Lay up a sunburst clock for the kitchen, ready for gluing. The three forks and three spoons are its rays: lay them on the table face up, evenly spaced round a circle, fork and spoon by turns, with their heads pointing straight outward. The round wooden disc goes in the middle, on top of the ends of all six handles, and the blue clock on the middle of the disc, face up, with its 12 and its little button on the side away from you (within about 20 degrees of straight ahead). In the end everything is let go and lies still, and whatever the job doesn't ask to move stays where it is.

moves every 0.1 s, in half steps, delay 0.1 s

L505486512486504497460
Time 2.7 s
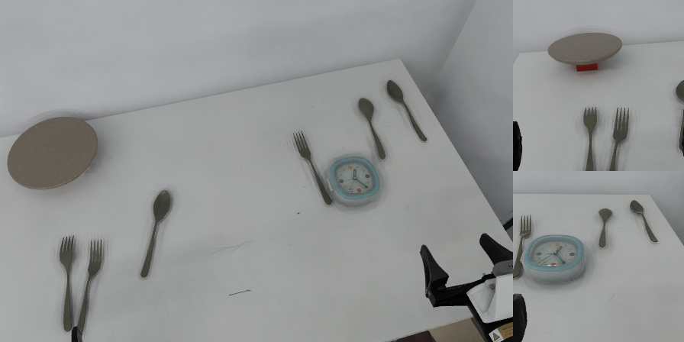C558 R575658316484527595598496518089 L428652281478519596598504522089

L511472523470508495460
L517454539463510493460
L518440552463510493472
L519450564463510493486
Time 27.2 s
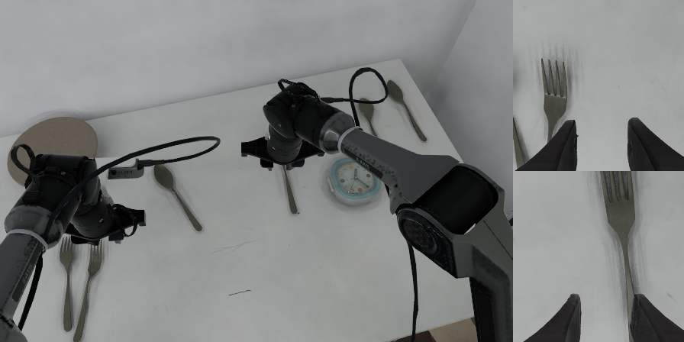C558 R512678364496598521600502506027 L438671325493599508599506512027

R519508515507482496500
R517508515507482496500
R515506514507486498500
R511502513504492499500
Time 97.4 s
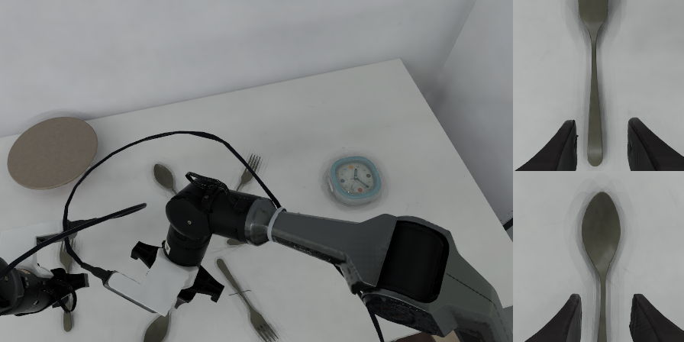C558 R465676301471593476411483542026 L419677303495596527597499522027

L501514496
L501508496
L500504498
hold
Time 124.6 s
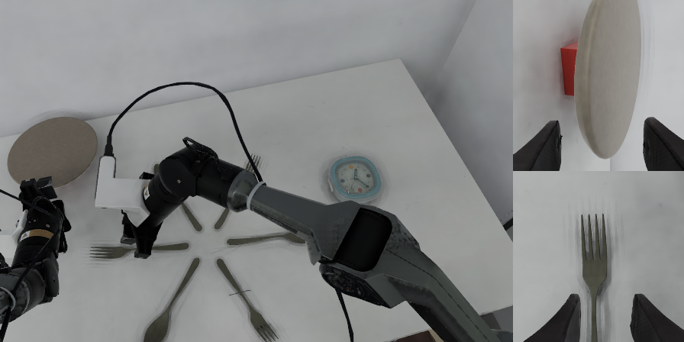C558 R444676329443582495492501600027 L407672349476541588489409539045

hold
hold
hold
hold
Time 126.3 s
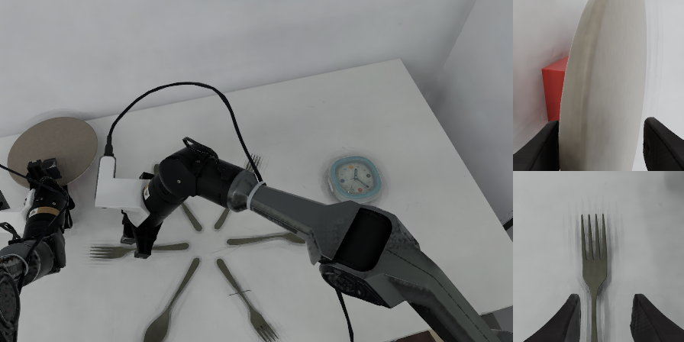C558 R444676329443582495492501600027 L403679363475538589489408537045

L500486500511500505489
L500474498517500506484
L500470498521502507489
L500474498515502506483
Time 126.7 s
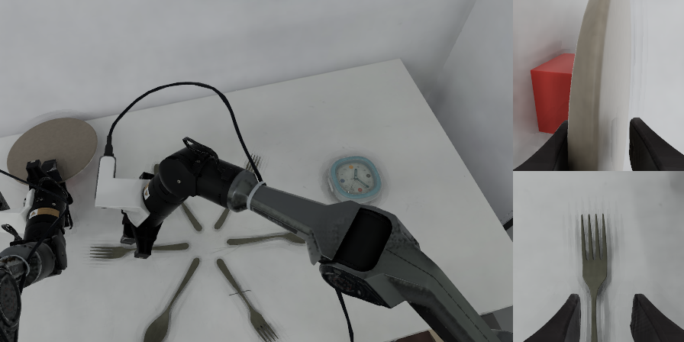C558 R444676329443582495492501600027 L403676363474530592491405528021

L502478499509502504488
L504488499503502503482
L504492499501502502487
L502494499501502502488
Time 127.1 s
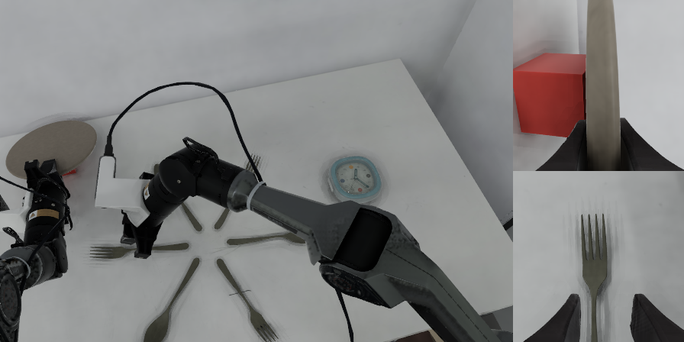C558 R444676329443582495492501600027 L403675363474527593492404526013

L502494499501502502488
L502494499
L502472499
L502450499
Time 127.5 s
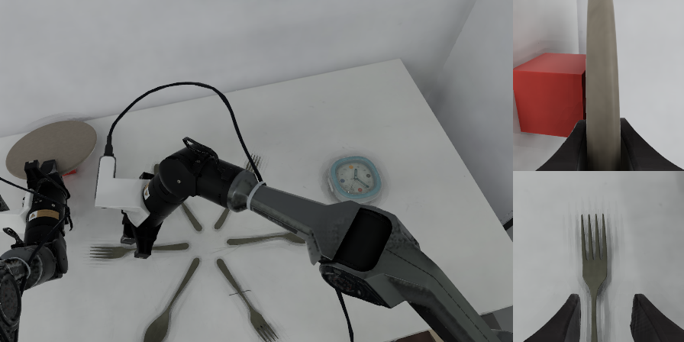C558 R444676329443582495492501600027 L404674363474528593492404526013

L502434499
L502426500
L500446502
L499468504
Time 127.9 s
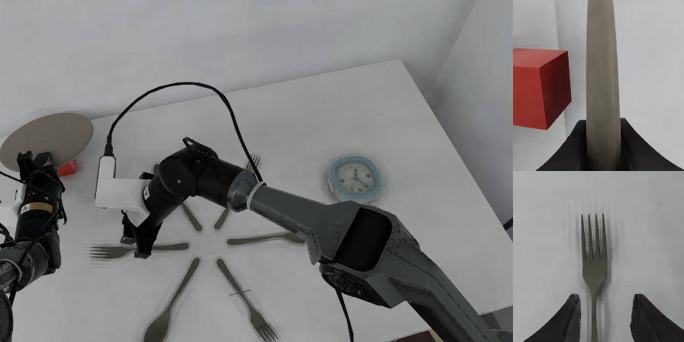C558 R444676329443582495492501600027 L404665362475528593492404527013

L499482506
L498486508
L498486508
L498484508
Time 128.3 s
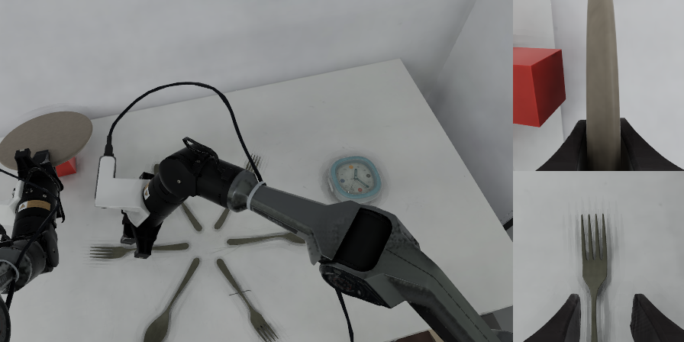C558 R444676329443582495492501600027 L404665363475528593492404527013

L497486505
L499490504
L498494501
hold
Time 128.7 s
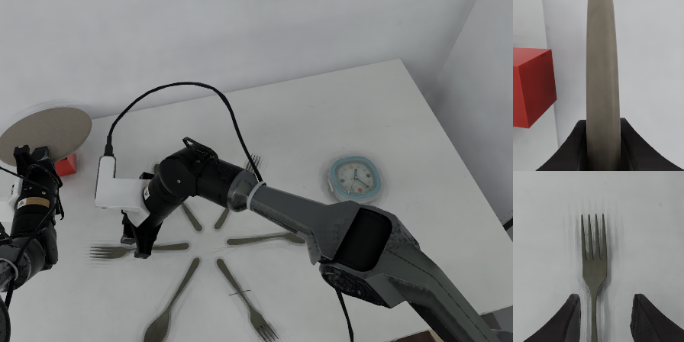C558 R444676329443582495492501600027 L404664363475527593493404526013

hold
hold
R528494511499504496540
R554488524499508489540
R576478535499512487534
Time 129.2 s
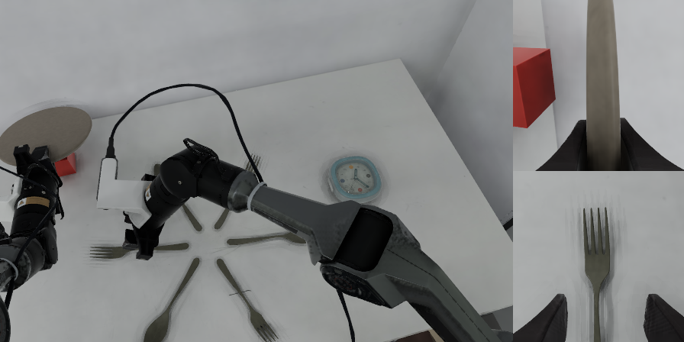C558 R449678330447585494493502600067 L404664363475527593493404526013

R559470535502510492515
R564470534502512492505 L524496485500498498490
R570476532501512488500 L548492471501498494490
R584480535499514485500 L566490459501498494490
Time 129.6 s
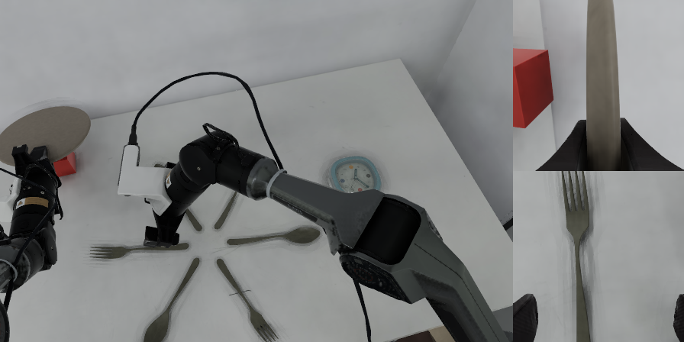C558 R457674334450587498498502600076 L406662361474527593491404526013

R565482530499512489500 L555496468
R567486531499512489500 L553498468502500499490
R575490531499514487500 L559500463502500499490
R586492534498516485500 L567500455501498496490
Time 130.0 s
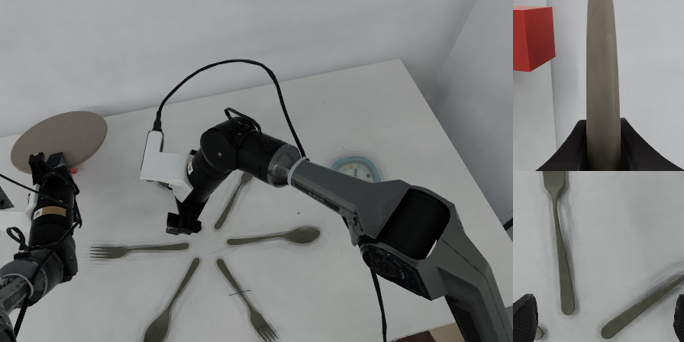C558 R467672339455589500504502600076 L415660356475527593488404524013

R567494527499512487500 L553504468
R569494527499512487500 L554508466
R578498527498514485500 L559512461498502500490
R591500533496516483500 L565514452
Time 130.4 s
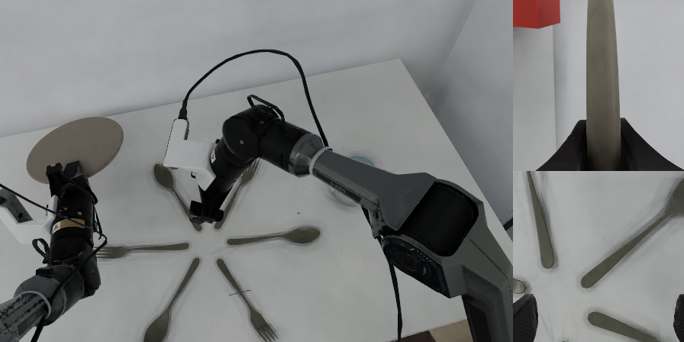C558 R480670344461592504512501599076 L426658349475526593485404523013

R569500527497514487500 L550514465
R572502526497514487500 L552516465495504503490
R578504527498514485500 L559518461495506503490
R591506531496518483500 L567522455495506503490
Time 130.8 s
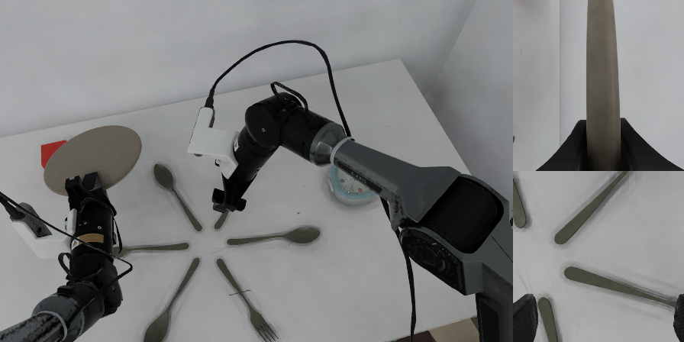C558 R490669348467594506520501598076 L436658343477526594484404523013

R574506525498514485500 L552524465495506503490
R574508525496514484500 L550524465493506504490
R580510526496516484500 L557526461492506506490
R594512529494518482500 L567528453492508506490
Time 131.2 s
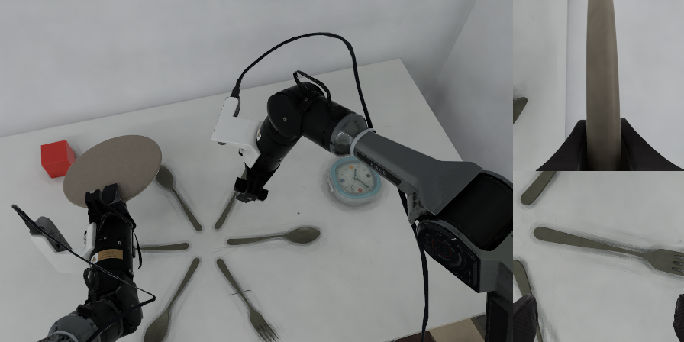C558 R499668352471595508526500597076 L444658339480527594483404524013

R577510523496514484500 L550528463492508508490
R577512523496516484500 L548530463492508508490
R583514523494518484500 L558534459489510510490
R596518528494520482500 L568538451489512510490
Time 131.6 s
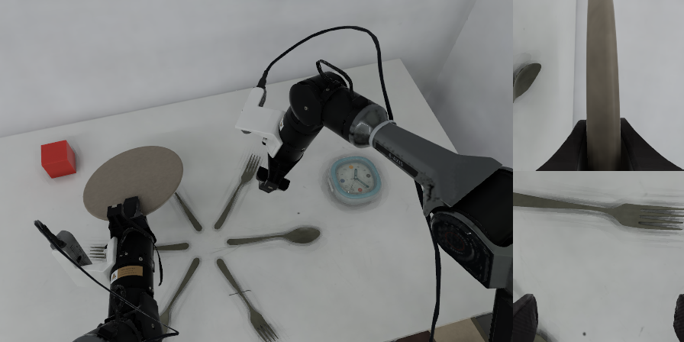C558 R511668358477597510536499593076 L455658332484528595484405526013

R577516521494516484500 L550534463491510510490
R580518520494516482500 L548536463491510512490
R583520521492516482500 L555540460488510514490
R597522526491520479500 L567544453488512516490
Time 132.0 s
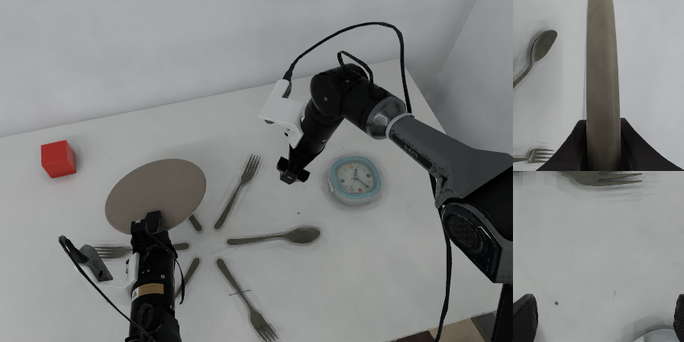C558 R520669361482598511543498590076 L462659327487530595485405528013

R580520518492516484500 L548540463488510516490
R580524518492516484500 L546546464489510518490
R586530519490518481500 L552554463489512520490
R598534522489520479500 L562560458487514519490
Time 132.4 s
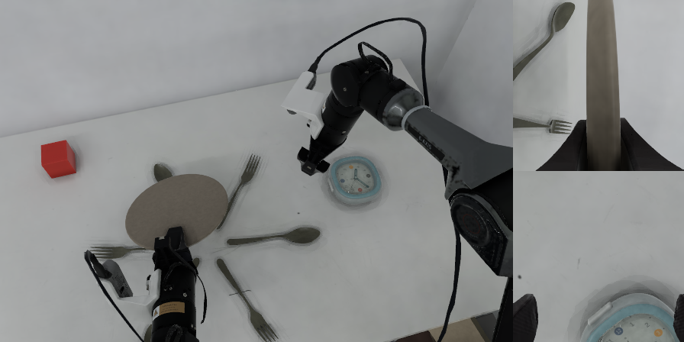C558 R532670367489599512551496586076 L472663320491533594488406532013

R579534513488516483500 L547552468489512518490
R552530505489510485500 L531562477491508518490
R530524497490504489500 L521572482494508517490
R522522493490502489500 L514570487494506515490
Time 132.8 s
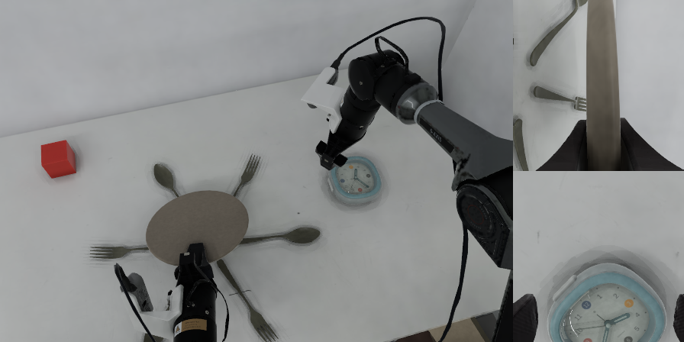C558 R538671368492599511556495583076 L477668317492535593492406534013

R522520493490502489500 L509560490495506513490
R522520495492502490500 L504552491497508514490
R517516496494502492500 L504548493497508514490
R513508499 L502542492497508514490
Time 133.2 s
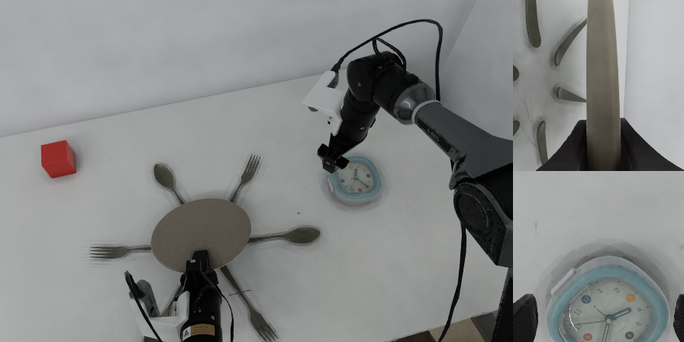C558 R540673368495600508556496583076 L478673317492535593491407535013

R506504499 L499536489497506514490
L498534491493506513517
L496534493488506514517
L495538495486506513527
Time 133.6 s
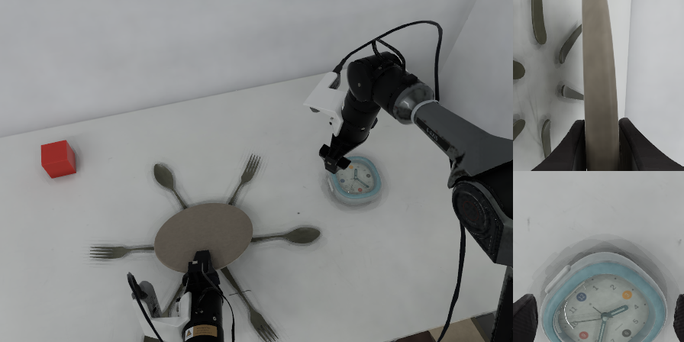C558 R541674368496600508556496582076 L478674317492535593491407535028

L499540496483508512516
L499542496481508512522
L499542496481508512516
L499542494481508512522
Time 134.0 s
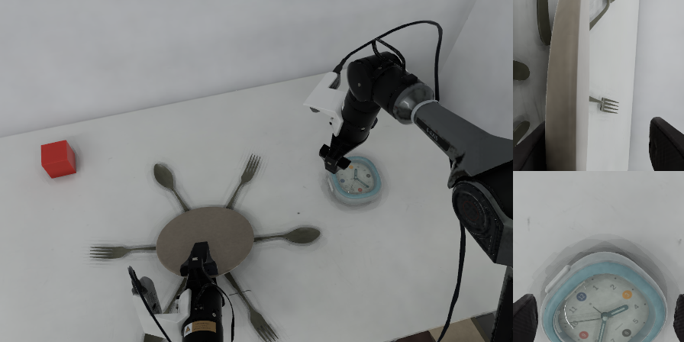C558 R541674368496600508556496582076 L478675318493540591491408539059

L499542494479506511516
L499544494479506511522
L499546494479506511516
L496544491481506510507
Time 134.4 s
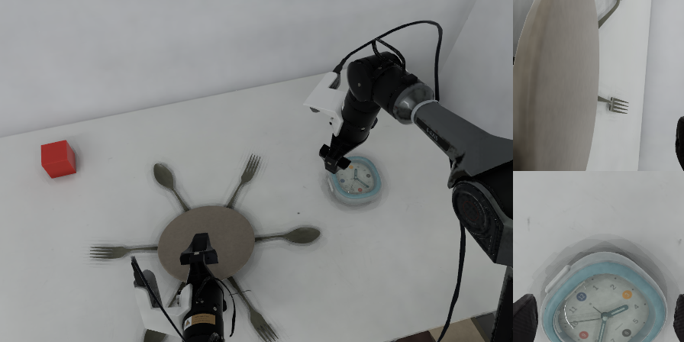C558 R541674368496600508556496582076 L479676319493545589491411545089

L497540489485506511500
L498538477487506511500
L498538465489506512500
L501538455489506510500
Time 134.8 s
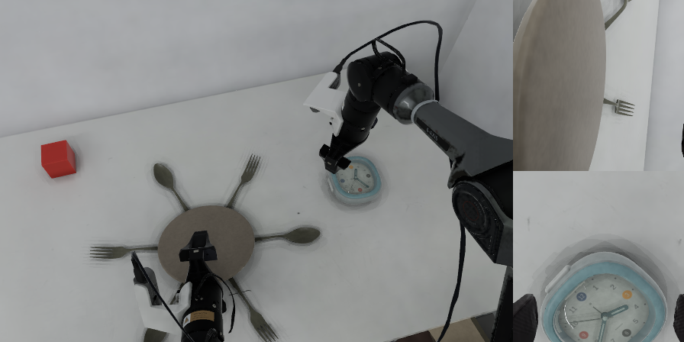C558 R541674368496600508556496582076 L479676318493547588491412546089

L498538450489506512500
L496536450491504512500
L494534451491504512500
L493518453493504513500
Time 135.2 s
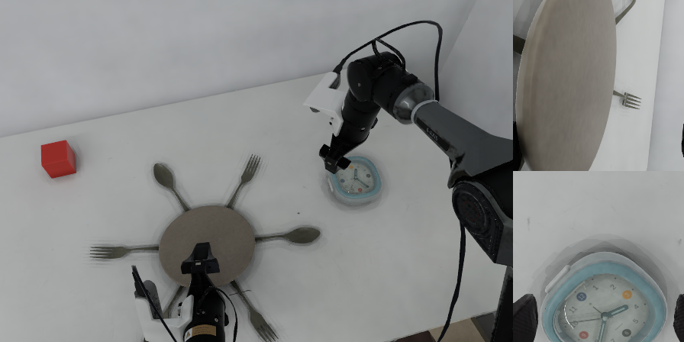C558 R541674368496600508556496582076 L480676313494548588491412547089

L490504458492504515500
L490508467492506517500
L488512472491506518500
L491516477490508516500
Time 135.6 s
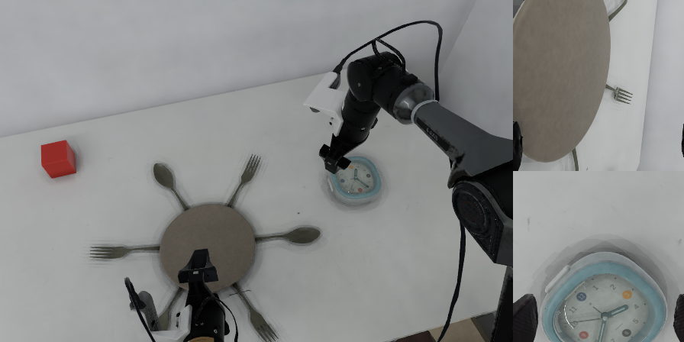C558 R541674368496600508556496582076 L480671309493547588489412546089

L493516480490508516500
L495518480490508516500
L498522481490510516500
L502522482490510516500
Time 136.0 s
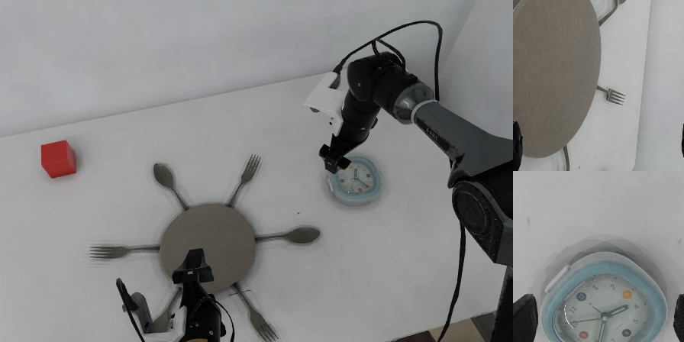C558 R541674368496600508556496582076 L478667308492547588488412546089

L504522484490510516500
L506522485492510517500
L505526487492510517500
L507532489492512517500
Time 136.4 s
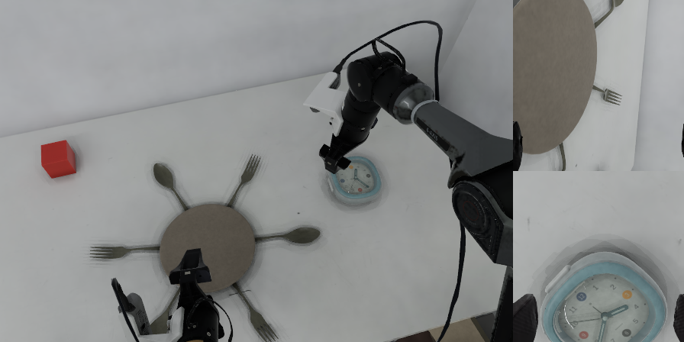C558 R541674368496600508556496582076 L478665307492548588488412547089

L507534489492512517500
L508536492492512515500
L508536492492512515500
L508536492492510515500
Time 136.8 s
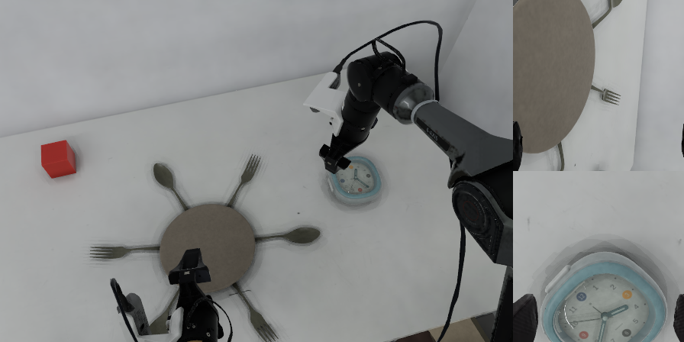C558 R541674368496600508556496582076 L478665307492548588489412547089

L506534491492510515500
L506528491493508511500
L503518495494506507500
L503510497
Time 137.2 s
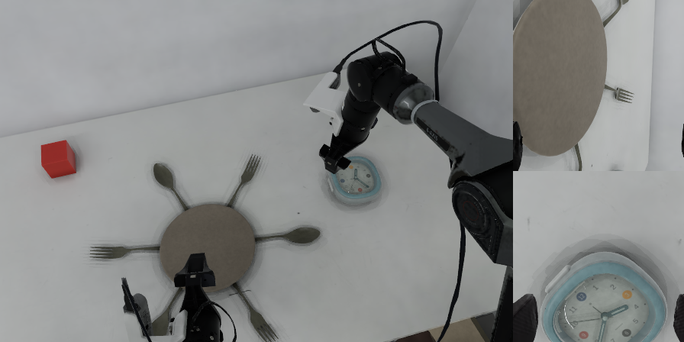C558 R541674368496600508556496582076 L479669306493550586495413550089

L500504498
hold
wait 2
R485524511498496500500
R472546522496494499500
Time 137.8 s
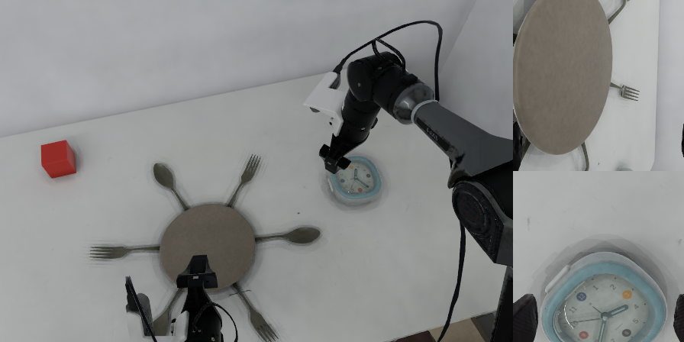C558 R540675369497600507556496583076 L479669306493550586497414550089

R468560523494494499500
R469562517494492499500
R477552511496494499500
R484546508
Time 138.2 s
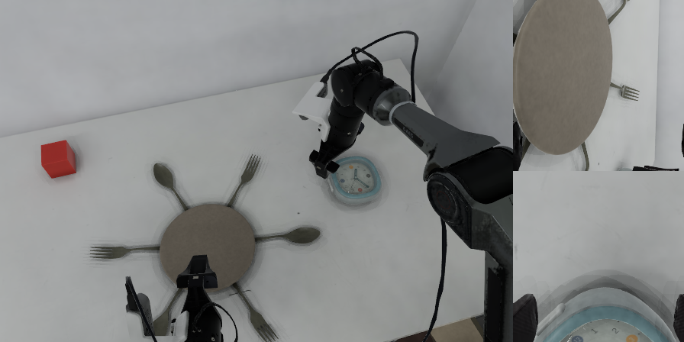C558 R537686371499600502554499584076 L479669306493550586497414550089

R496534501500498500500
R506528493
R521520481496498499500
R533512475
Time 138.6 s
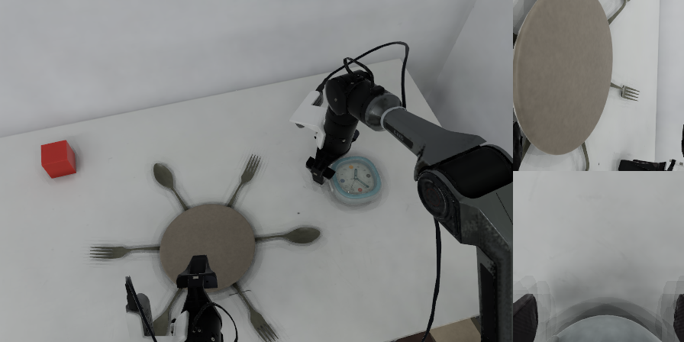C558 R538691370499600501554500584076 L479669306493550586497414550089

R536500478496512499500
R535492482498524500500
R531492483498538501500
R530492481500546502500
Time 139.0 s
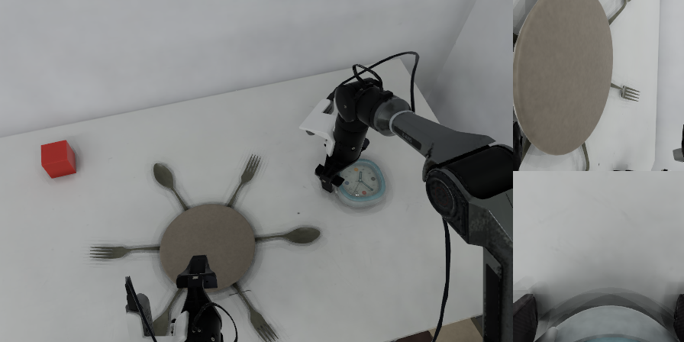C558 R543692367500600498562501578076 L479669306493550586496414550089

R528494480500550502500
R524494479500552502500
R522494479500552502500
R522496479500550502500
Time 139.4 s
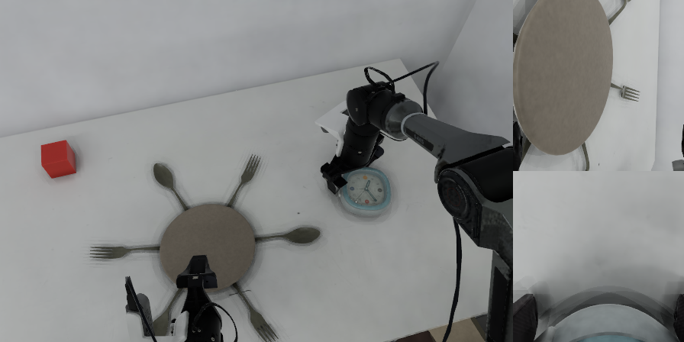C558 R547692364500600498583501555076 L479669306493550586496414550089

R520496476500550500500
R519496474500550500500
R517498473502552500500
R517498473502552500500
